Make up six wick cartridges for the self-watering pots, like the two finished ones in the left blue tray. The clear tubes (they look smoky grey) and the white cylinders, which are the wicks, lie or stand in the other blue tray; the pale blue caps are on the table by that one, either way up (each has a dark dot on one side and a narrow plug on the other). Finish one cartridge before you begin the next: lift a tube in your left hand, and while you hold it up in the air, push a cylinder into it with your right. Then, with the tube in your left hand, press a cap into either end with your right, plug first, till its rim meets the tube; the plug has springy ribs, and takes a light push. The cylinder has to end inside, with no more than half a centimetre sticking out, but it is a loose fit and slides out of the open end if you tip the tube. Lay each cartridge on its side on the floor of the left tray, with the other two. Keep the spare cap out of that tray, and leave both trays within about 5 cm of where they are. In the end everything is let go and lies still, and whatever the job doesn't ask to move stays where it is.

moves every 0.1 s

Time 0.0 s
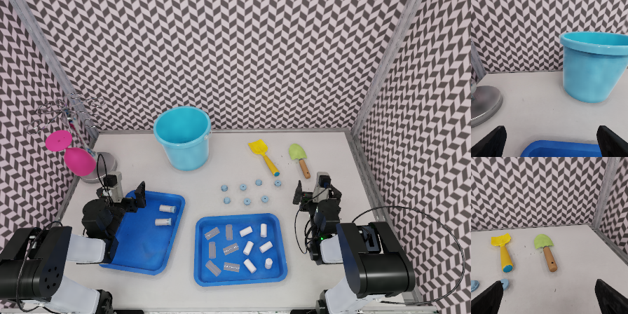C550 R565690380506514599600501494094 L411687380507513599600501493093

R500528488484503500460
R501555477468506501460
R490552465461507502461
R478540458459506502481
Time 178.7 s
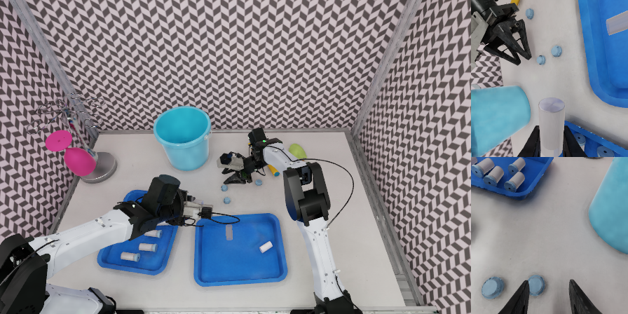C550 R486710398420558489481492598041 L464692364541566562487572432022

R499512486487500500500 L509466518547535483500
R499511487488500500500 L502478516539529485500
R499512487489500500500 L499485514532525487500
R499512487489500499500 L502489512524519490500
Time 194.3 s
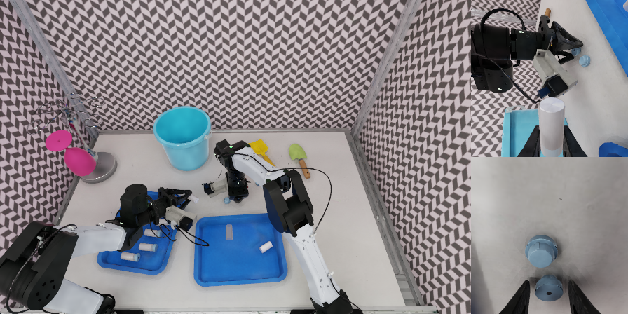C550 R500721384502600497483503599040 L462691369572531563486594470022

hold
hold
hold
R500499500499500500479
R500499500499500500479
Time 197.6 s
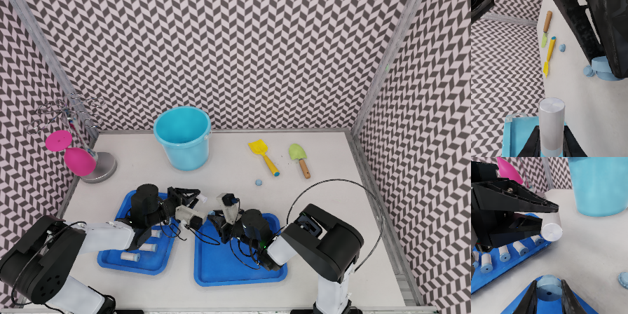C550 R477700358420523555560526576024 L469691370571531563486594470022

R499463518510509513500
R500468511509506511500
R501473507508504509500
R501476506507503508500
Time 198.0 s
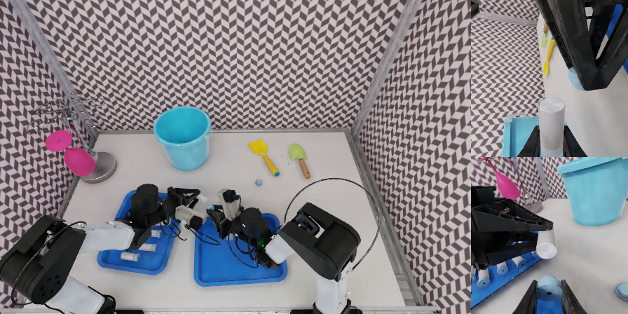C550 R477697360421518558561527574024 L469691370571531563486594470022

R502477505507503507500
R501477505507503507500
R501479505506503506500
R501482503505502505500
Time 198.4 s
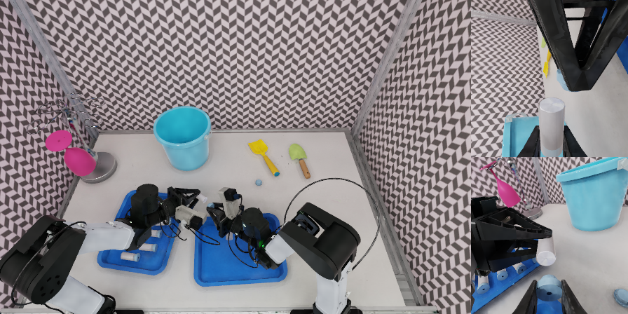C550 R477694361422514561562527574024 L469691370571531563486594470022

R501486502504501504500
R500489501503500503500
R500493500
R500496499
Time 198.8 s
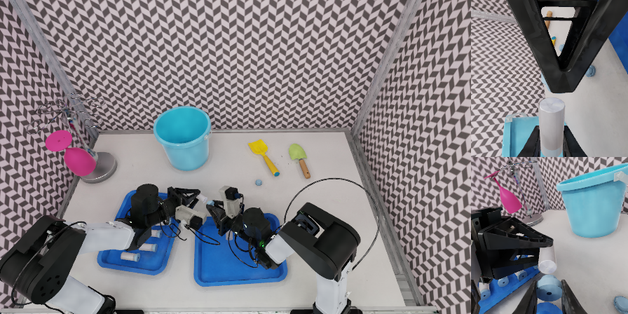C550 R477691362422510561562526574024 L469691370571531563486594470022

R500498499
hold
hold
hold
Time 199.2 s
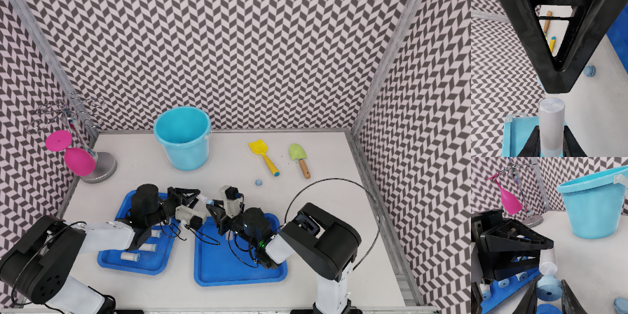C550 R477691362422509561561526574024 L469691370571531563486594470022

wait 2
R500502499
R500502499 L503501498501501501500
L505501497502502502500
R500502499 L506501496502502502500
R500502499 L506501496501502502500
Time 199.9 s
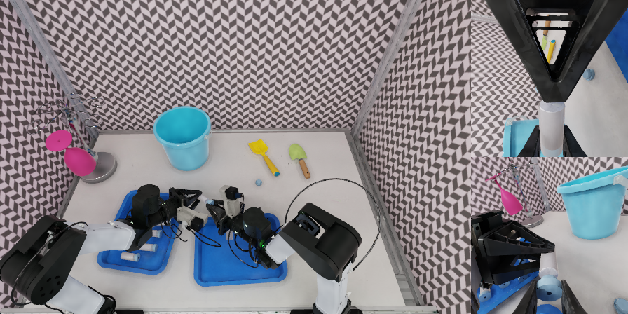C550 R477690362422509561561526574024 L470691369572531562485594471022

R500502499 L506501496
L505501496501502501500
R501502500 L504501497508503507500
L503501499515504513500
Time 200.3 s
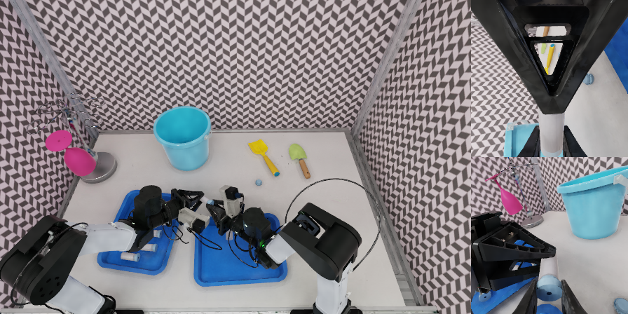C550 R477691362422510561561526574024 L472691368573531561483595473022

L503501498507502506500
L503500497497500497500
L502500497487498489500
L502500496481497485500
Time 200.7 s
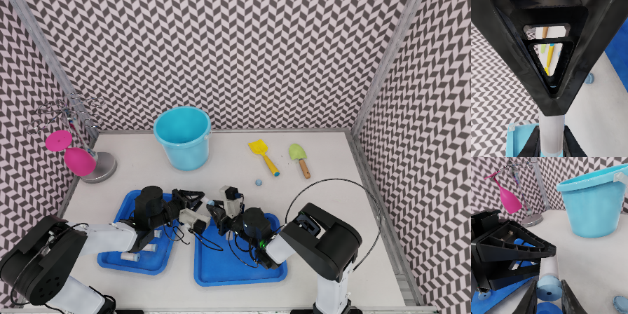C550 R477691362422510561562526574024 L472692368572531562484594471022

L503500496491500493500
L505500495503504502500
L507499495506505504500
L508499493505505502500
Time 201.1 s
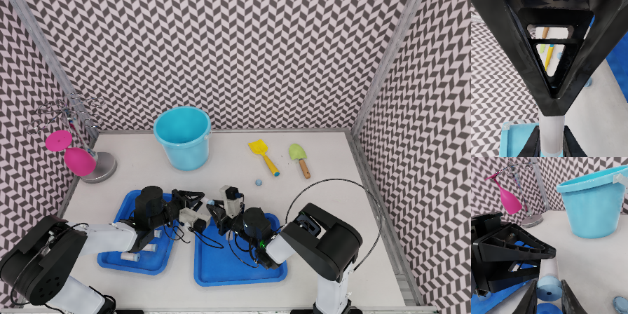C550 R477691362422510562562526574024 L472692367573531561486594468022

L509499493503504500500
L510500491501503500500
L510500491501503500500
L509500491501504499500
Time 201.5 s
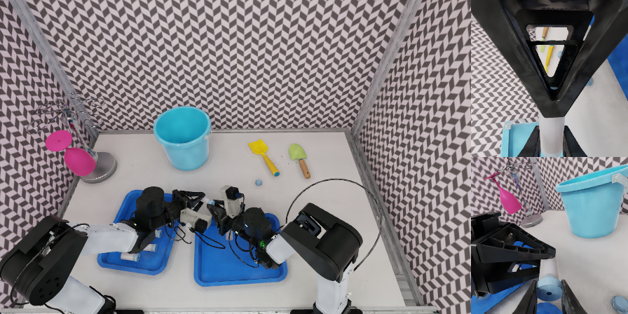C550 R477691362422510562562526574024 L473692367572531562486594469022

L508500491500505499500
L508500491500505499500
L509500491500505499500
L509500491500505499500
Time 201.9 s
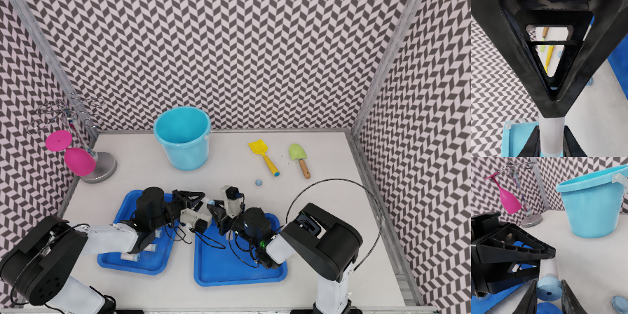C550 R477691362422510562562526574024 L473692367572531562486594469022

L508500492500505499500
L507500493500504499500
L506500494500504499500
L506500494500504499500
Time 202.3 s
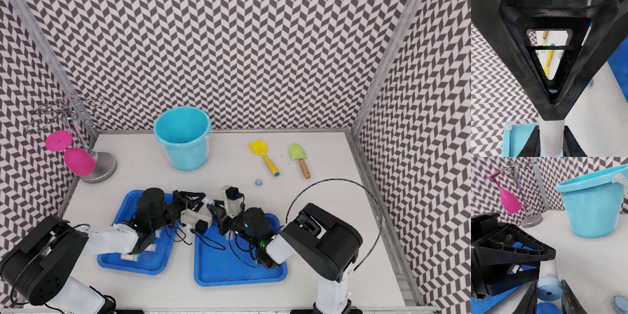C550 R477691362422510562562526574024 L473692367572531563486594470022

L506500494500504499500
L506500494499504499500
L506500494499504500500
L505500494499504500500
L505500495499504500500
L505500495499504500500
L505500495499504500500
L505500495499504500500
L505500495499504500500
L505500495499504500500
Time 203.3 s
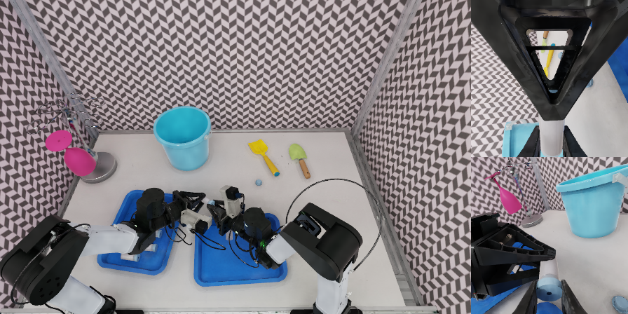C550 R477691362422510562562526574024 L473692367572530563486594470022

R499500500500501500523 L505500495499504500500
R499500500500501500523 L505500495499504500500
R499500500500500500514
L485502515501491502500
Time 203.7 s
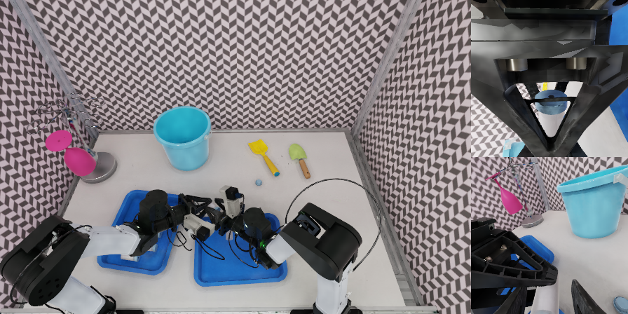C550 R477691362422510561561526574046 L479691361579529553485594470022

L485501516501491502500
L485501515501491502500
L487501513501492502500
L488501513501492502500
L489501512501492502500
L492500510501494501500
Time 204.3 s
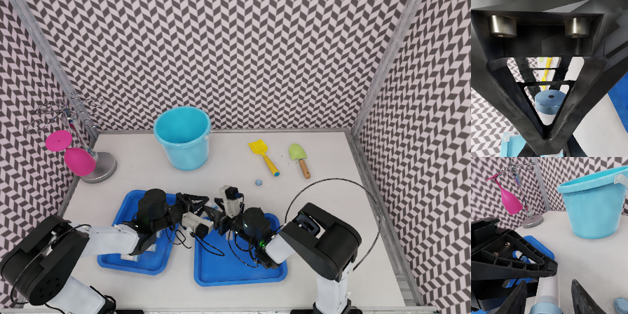C550 R477691362421509561561526575046 L476692364576531557485594469022

L497498505501497500500
L500497502
L501497501
L501497500
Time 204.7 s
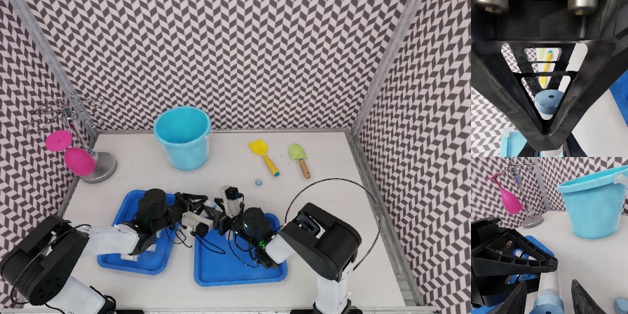C550 R477691362421509561561526575046 L475693365574531559485594469022

L502497500
L502497500
L502497500
L502497500
L502497500
L502497500
L502497500
L501498500
L501498500
